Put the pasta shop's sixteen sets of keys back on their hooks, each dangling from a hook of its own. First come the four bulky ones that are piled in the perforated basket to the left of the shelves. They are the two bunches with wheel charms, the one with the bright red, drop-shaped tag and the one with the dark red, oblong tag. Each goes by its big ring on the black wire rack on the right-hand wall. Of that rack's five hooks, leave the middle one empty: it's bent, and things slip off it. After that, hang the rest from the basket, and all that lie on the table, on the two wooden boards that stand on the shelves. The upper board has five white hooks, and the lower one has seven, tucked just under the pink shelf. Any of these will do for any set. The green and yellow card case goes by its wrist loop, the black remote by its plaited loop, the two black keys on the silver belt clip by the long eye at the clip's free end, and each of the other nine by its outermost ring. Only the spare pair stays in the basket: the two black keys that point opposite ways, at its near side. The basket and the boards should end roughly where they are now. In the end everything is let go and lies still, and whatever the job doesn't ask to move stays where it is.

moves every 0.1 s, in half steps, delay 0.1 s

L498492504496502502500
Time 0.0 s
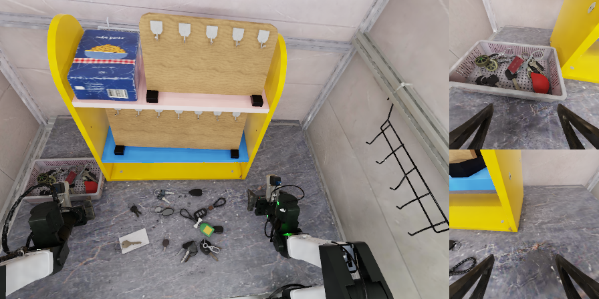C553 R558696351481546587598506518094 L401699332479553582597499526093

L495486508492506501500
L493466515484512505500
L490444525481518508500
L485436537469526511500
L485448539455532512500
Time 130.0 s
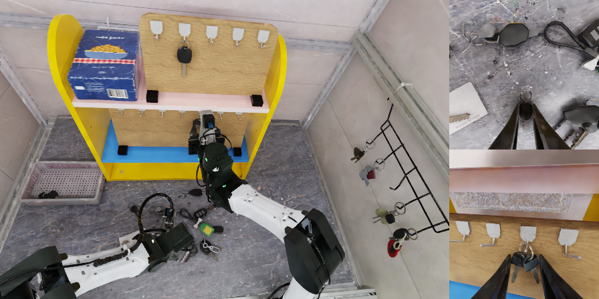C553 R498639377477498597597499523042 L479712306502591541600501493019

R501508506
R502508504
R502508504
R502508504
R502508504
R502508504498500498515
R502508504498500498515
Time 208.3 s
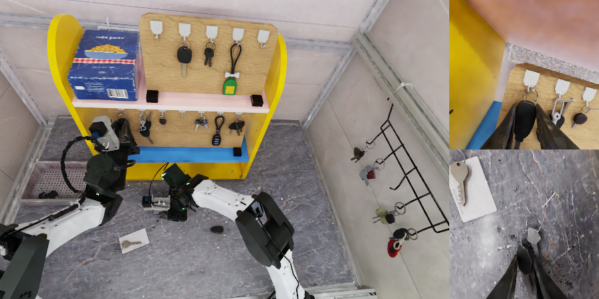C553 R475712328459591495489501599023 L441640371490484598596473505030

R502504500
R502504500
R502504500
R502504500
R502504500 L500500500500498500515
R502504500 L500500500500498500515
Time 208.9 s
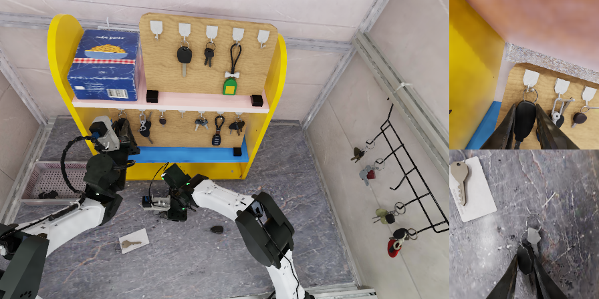C553 R475712328459591495489501599023 L441640371491484598596473504034

R502504502 L500500498500500500510
R502504500
R502504500
R502504500
R495458508509500507500
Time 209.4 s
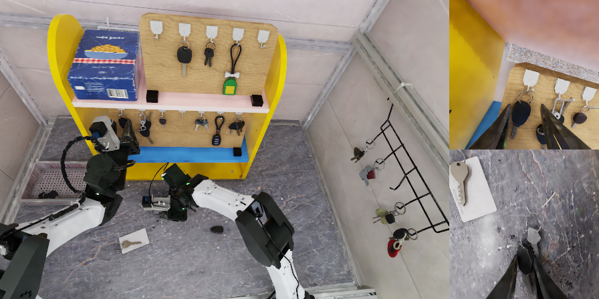C553 R475712328459591495489501599023 L441640371491484598596473504043

R489410513517500516500
R490374521522504522500
R483336531527506530500
R485292555532518543500
R496268570536530551500
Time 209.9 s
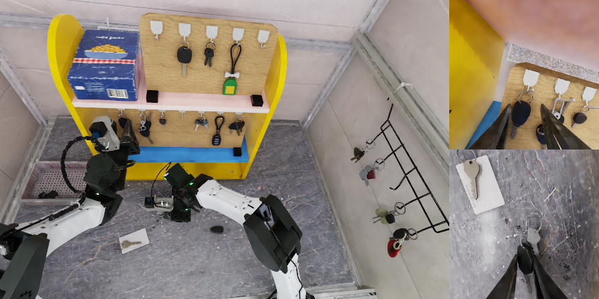C553 R479706327460591497490498600023 L441640371491484598596473504043

R519270576534542553500
R533282577530548553500
R540292570528550553500 L502506478
R540296566527550555500 L504510456
R543292564529550557500 L518520433493502507500
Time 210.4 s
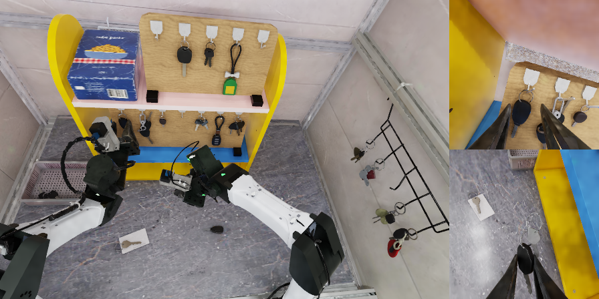C553 R489678335448583519516488598023 L441642370491485598596473505043

R544284566533550559500 L535516421491508513500
R546272566537548563500 L569526440479520528500
R553260563538548566500 L591550464464530543500
R557250559542546568500 L607580475451538556500
R559240557546544568500 L617604472444546565500
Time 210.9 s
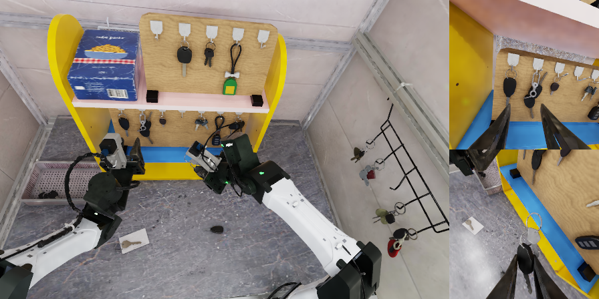C553 R504653344443569544551488585023 L453648358505498600599489495043

R559224555550542569500 L618602460444554565500
R562210554554540571500 L615594450448558566500
R566202546558538571500 L612590439450562562500
R571202534560536569500 L610590431450564562500
R576206521560534567500 L609592427451566560500
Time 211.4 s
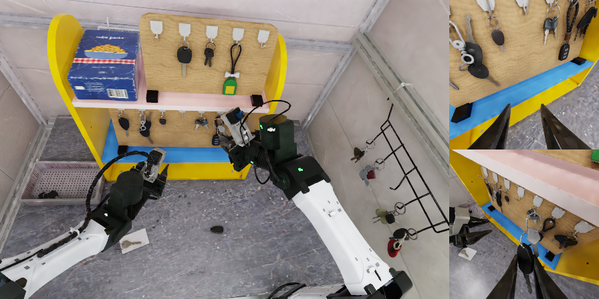C553 R518625355444549567575495566023 L475665350533535588589519459043

R580206507563530566500 L605596425449568558500
R577222495563526562500 L603610423447570558500
R569236486561522556500 L598618414445572557500
R547274494558514547500 L596618408445574553500
R530304507555510539500 L597614404446576549500
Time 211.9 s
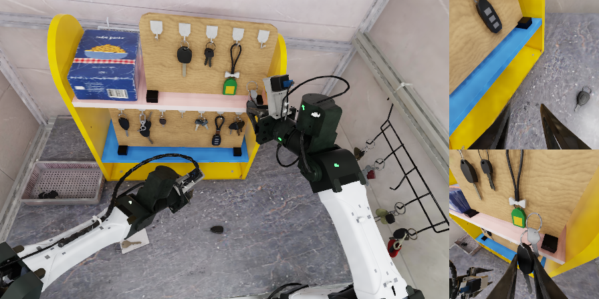C553 R530600361450528582586505551023 L497679339548567556555527421043

R513342517550504530500 L587608401446574545500
R502370522544502526500 L577602394446574541500
R503372508542500522500 L557588395449564536500
R505360488546500522500 L541574397453556530500
R510346477548500522500 L520558409460544525500
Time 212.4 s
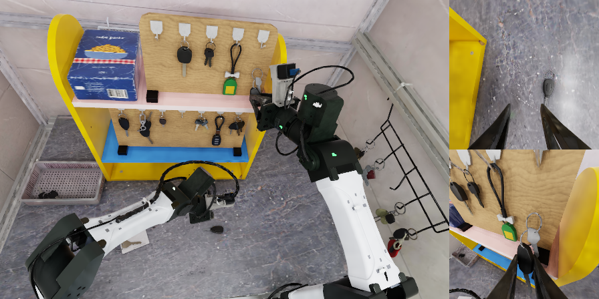C553 R530600368451526583587509549023 L514694327547586519515514402043

R511342471550500522500 L509544422466534519500
R511344471548500522500 L497530442475520514500
R511344471548500520500 L492520457479512510500
R511354471546500520500 L491514467483506509500
R510380475541500516500 L492512473485506507500
